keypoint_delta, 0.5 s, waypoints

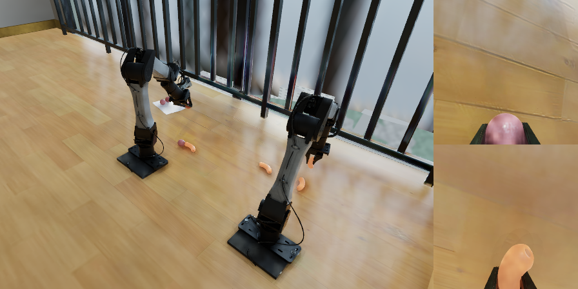R 388 734 912, -5 100 4, 92 6 -38, 20. L -138 699 1319, 48 81 33, 84 -31 -46, 32. Camera 788, 1 58 81, 100 -1 0

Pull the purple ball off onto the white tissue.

R503541486527502479490497495 L475498575445529511499503484
